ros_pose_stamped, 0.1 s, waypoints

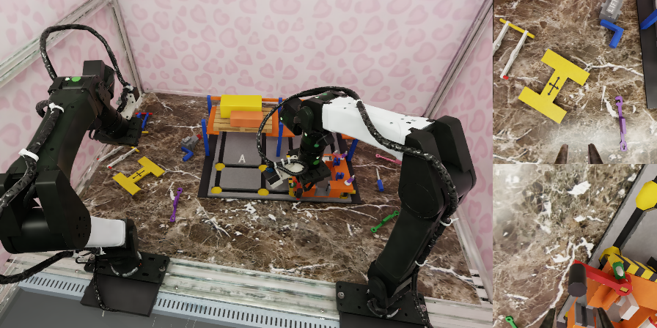R 236 -109 129, 0 -1 -100, 87 49 0, 30. L 240 342 208, 42 0 -91, -1 -100 0, 16. Camera -278 -32 746, 67 10 -74, 15 -99 0
right_pose: {position: {x: 0.2361, y: -0.1093, z: 0.1289}, orientation: {x: 0.505, y: 0.863, z: -0.003, w: 0.004}}
right_gripper: {position: 0.0300}
left_pose: {position: {x: 0.2397, y: 0.3418, z: 0.2083}, orientation: {x: 0.976, y: -0.003, z: 0.216, w: 0.002}}
left_gripper: {position: 0.0155}

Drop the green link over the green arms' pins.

right_pose: {position: {x: 0.2364, y: -0.1053, z: 0.1330}, orientation: {x: 0.500, y: 0.866, z: 0.005, w: 0.002}}
right_gripper: {position: 0.0318}
left_pose: {position: {x: 0.2408, y: 0.3418, z: 0.2088}, orientation: {x: 0.977, y: -0.002, z: 0.215, w: 0.004}}
left_gripper: {position: 0.0156}
